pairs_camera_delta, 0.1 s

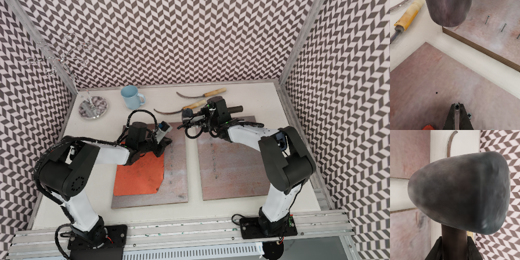R 23 -65 905, -43 -25 87, -12 -94 -33, 24. L -116 50 922, 66 -11 75, 63 63 -45, 5. Camera 847, -1 -54 -84

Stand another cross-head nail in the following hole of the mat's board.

R: position x=+0 y=+0 z=+0 rotation rx=+0.0 ry=+0.0 rz=-0.1 grip=-24 | L: position x=+1 y=-6 z=+0 rotation rx=+1.1 ry=+0.0 rz=+0.4 grip=-5
